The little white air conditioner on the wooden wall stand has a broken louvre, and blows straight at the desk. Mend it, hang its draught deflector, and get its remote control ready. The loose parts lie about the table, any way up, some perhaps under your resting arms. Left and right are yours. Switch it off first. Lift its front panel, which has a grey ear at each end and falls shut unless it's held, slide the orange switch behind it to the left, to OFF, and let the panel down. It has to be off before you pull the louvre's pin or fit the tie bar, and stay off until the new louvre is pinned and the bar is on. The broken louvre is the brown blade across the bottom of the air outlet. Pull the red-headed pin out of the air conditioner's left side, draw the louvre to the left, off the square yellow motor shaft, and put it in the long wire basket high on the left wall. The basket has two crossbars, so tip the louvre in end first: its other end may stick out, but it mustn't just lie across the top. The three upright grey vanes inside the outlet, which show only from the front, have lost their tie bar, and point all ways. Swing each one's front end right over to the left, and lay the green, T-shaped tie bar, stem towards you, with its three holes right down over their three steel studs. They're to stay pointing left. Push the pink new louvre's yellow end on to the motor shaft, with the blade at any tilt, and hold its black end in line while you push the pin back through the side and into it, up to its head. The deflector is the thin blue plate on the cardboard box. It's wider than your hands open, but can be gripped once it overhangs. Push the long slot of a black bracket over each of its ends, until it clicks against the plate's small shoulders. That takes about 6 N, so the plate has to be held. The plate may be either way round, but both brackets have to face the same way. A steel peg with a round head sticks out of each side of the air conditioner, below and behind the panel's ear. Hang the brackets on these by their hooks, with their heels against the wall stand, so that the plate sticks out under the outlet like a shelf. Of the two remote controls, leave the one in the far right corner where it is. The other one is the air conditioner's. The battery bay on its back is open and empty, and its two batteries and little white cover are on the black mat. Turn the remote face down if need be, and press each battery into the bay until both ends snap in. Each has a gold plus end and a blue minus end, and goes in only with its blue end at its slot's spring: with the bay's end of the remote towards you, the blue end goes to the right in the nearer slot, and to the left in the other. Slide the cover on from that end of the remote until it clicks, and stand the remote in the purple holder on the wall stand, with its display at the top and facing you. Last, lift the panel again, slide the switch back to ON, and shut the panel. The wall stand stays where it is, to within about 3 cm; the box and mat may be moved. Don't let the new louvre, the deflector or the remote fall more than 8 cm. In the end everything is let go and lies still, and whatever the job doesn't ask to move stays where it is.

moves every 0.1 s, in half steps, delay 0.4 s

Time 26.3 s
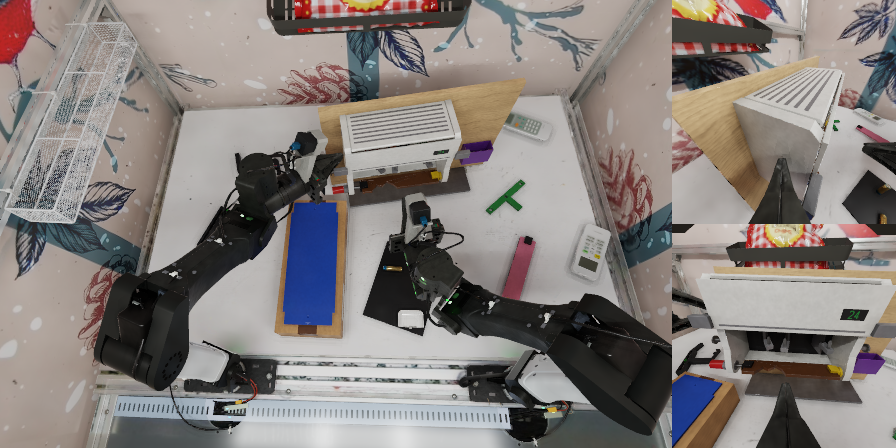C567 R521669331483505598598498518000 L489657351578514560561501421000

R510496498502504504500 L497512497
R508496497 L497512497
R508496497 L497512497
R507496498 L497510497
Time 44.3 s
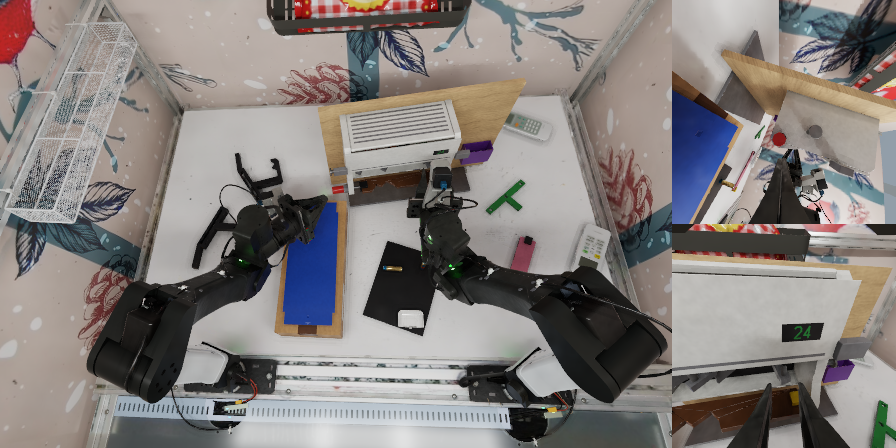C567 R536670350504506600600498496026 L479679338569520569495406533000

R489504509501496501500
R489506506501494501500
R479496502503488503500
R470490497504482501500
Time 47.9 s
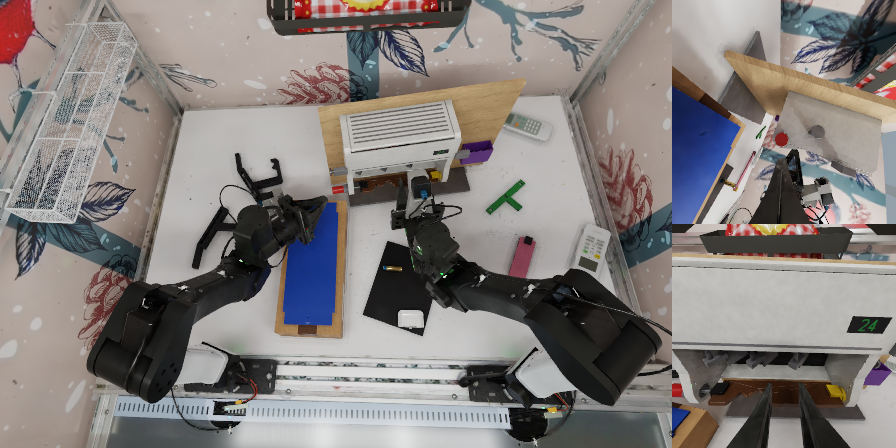C567 R524670344487506599599497513026 L479680338569521569495406534000

R500478497504502504500
R500478497506502506500
R500478497504502507500
R500478497504502507500
R500480497503502506500
R500480497504502504500
R500480497504502504500
R506488494503500491505 L500498500500500500536
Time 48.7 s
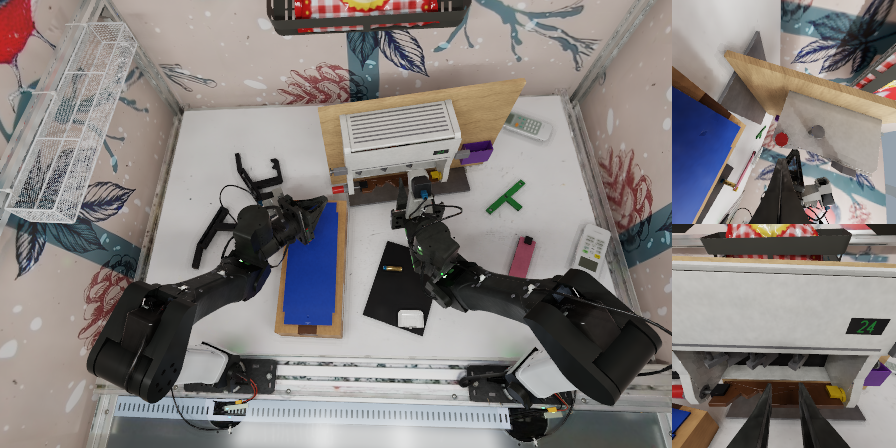C567 R524670344487506599599498513026 L479680338569521569495406534000

R511496494501496479505 L500498500500500500536
R515500490502494466500 L500498500500500500523
R515500487503490459500
R515500487503488453500
R515500487504488449500
R514502486506486448500
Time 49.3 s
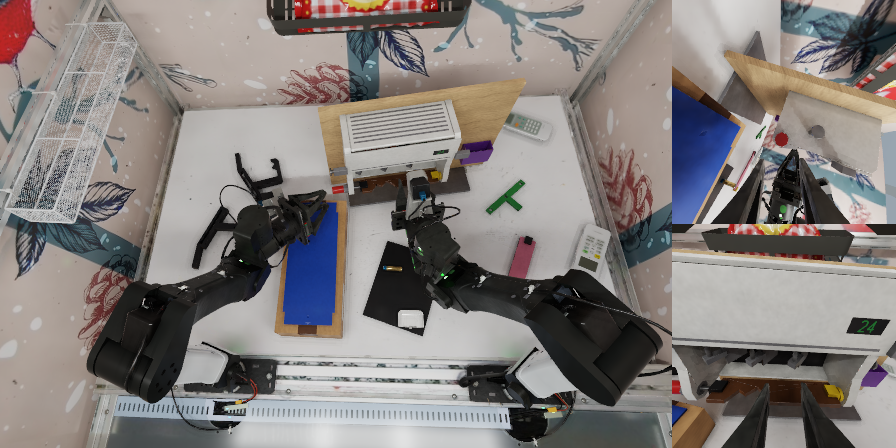C567 R525671343487507599599490514031 L479680338569521569495406534035

R514504486504486446500
R514504486504486446500
R512502487507484446500
R512504484507484446500
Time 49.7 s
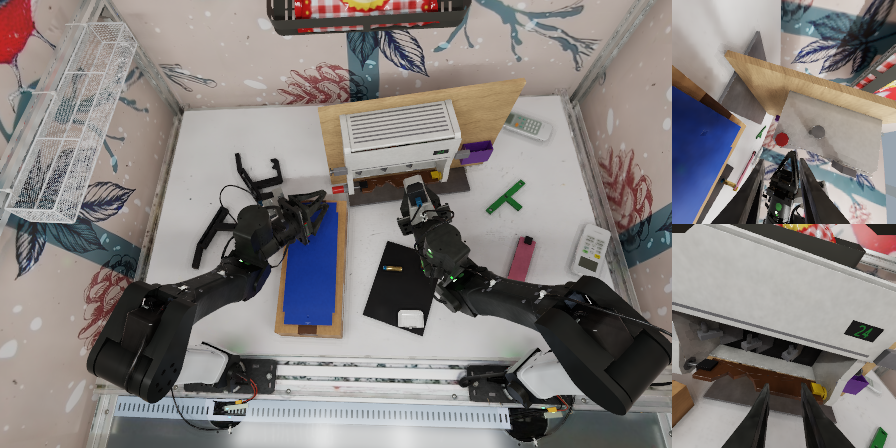C567 R528672342483509598593468519031 L479680338569521569495406534035

R512508484507484446500
R511504486509482447500
R512504487509482447500
R512504487509482447500
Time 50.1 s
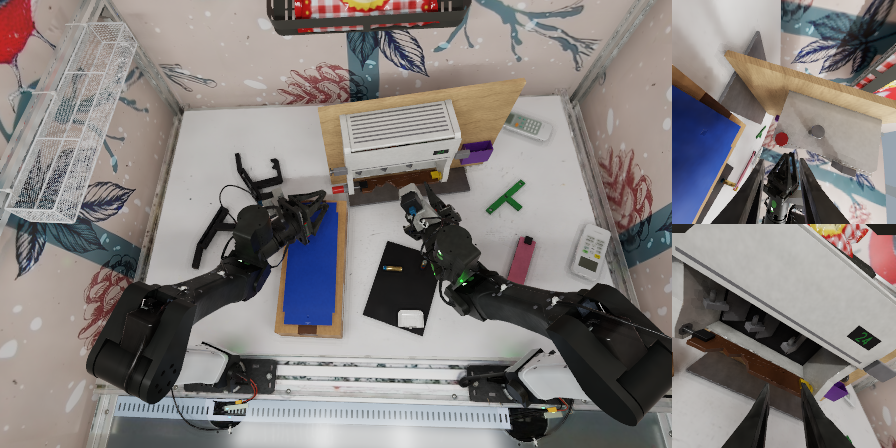C567 R531674340479511597580444523031 L479680338569521569495406534035

R511506483509480447500
R511508483509480447500
R511508483509480447500
R510508484509480447500
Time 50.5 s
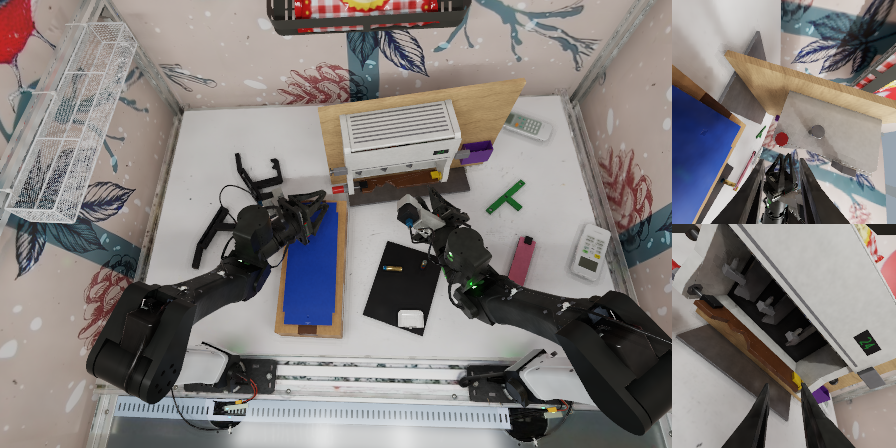C567 R534676338475514596561425526031 L479680338569521569495406534035

R510510484511480447500
R510510484510478449500
R511512483510478449500
R508508486510480454500
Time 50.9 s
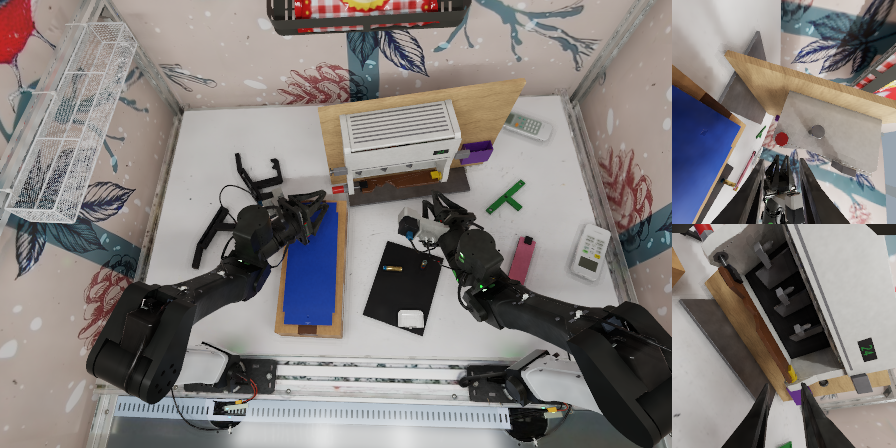C567 R537677336471516594538411527031 L479680338569521569495406534035

R504508487510480457500
R494504503511484469500
R490496516509488479500
R489492517507492487500
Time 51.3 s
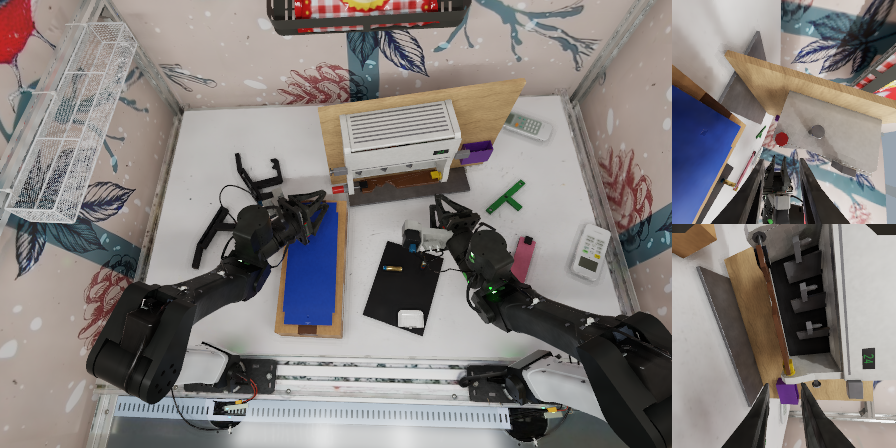C567 R540679335467519592513404524031 L479680338569521569495406534035

R486484523508494494500
R484472529510496501500
R484474532509498503500
R488472524509500503500
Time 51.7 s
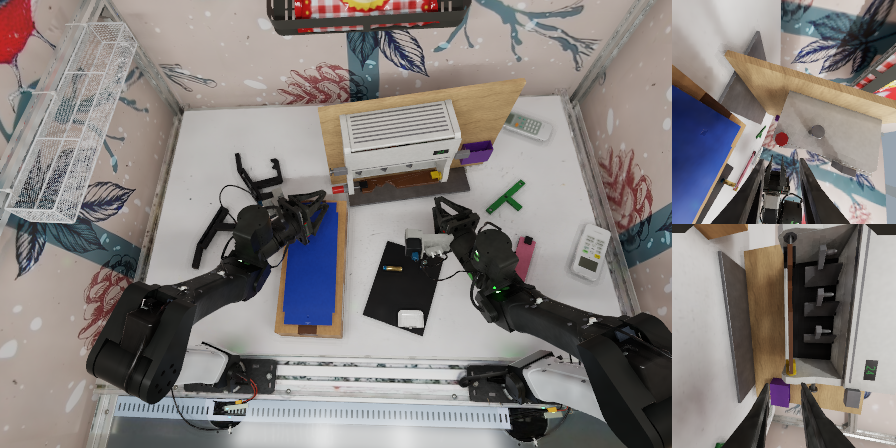C567 R540683335464523590497403523031 L479680338569521569495406534035

R491470524510500504500
R489472526510500504500
R489474526507500504500
R491474519507500504500
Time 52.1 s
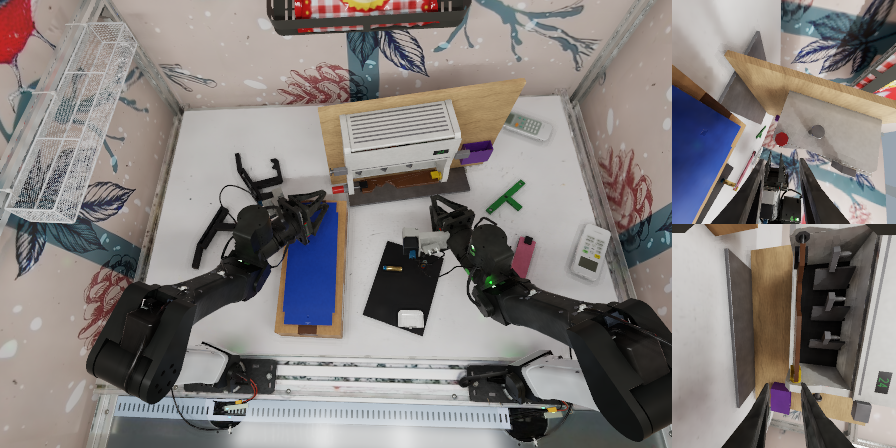C567 R538683337463523590495403523031 L479680338569521569495406534035

R493470513507500507500
R495474509506500506500
R495474509506500506500
R495474509506500506500
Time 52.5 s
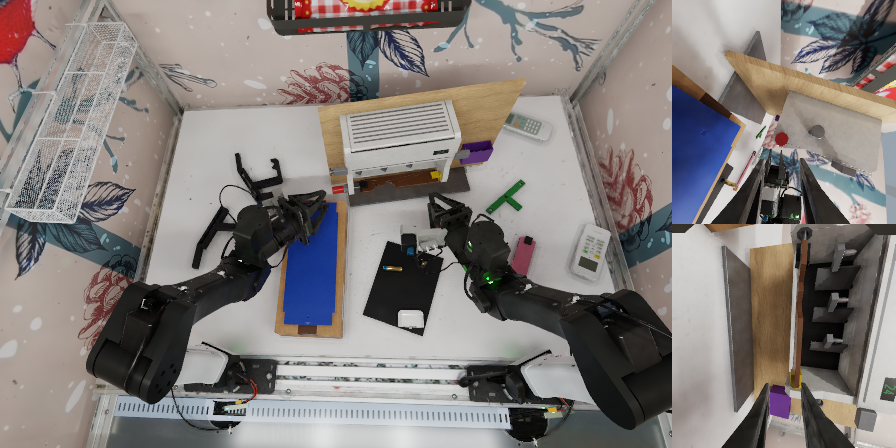C567 R538683339463522590495403522031 L479680338569521569495406534035

R495474509506500506500
R495474509506500506500
R495474509506500506500
R496478507506500506500
R497486503
R499490501
R499494501
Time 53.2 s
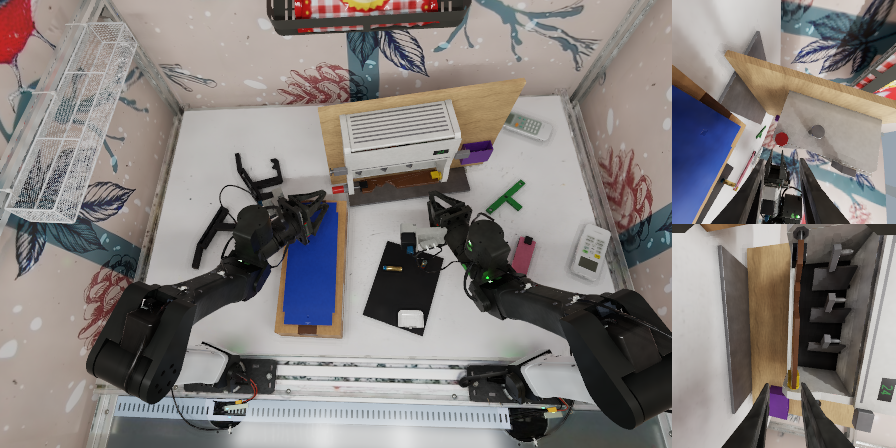C567 R537682340463521590495402521031 L479680338569521569495406534035

R497494500
R499494501
R497494500
R497494500
